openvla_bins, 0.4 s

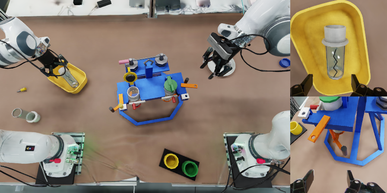R 291 -116 729, -38 59 72, -38 -80 46, 64. L -498 -142 922, 18 48 86, 73 -65 21, 72. Camera 934, -2 -33 -94

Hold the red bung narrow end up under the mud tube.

108 115 148 137 101 132 193 128 128 128 128 128 128 215
